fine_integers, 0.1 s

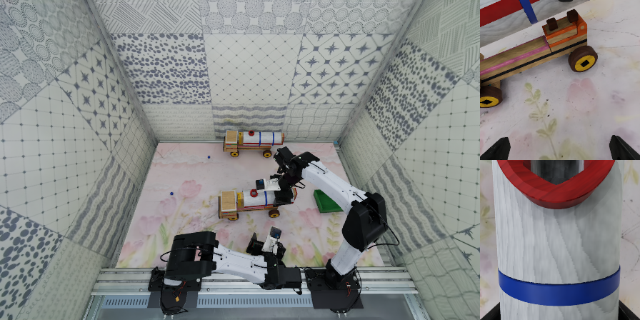R 288 -90 151, -4 33 -94, 100 8 -2, 76. L 128 -46 92, 84 -8 -53, -23 -95 -21, 86. Camera -112 59 894, 63 -1 -78, -1 -100 0
28763,-9023,15071,-19398,-21048,-3181,7570,12817,-4555,9232,-26433,4659,-14816,8627

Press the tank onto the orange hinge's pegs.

28899,-9341,14182,-19577,-20893,-3264,3431,12820,-4549,9237,-26418,4657,-14814,8740
